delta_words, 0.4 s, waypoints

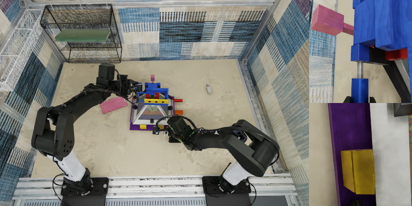R 58 877 370, -35 76 55, 10 -56 82, 0. L -105 733 541, 65 56 51, -3 69 -73, 16. Camera 898, -2 86 51, 100 2 0

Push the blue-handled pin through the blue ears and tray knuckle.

R right 6 down 8 near 6 tipnear 2 tipright 2 L right 11 up 1 near 1 tipaway 0 close 16
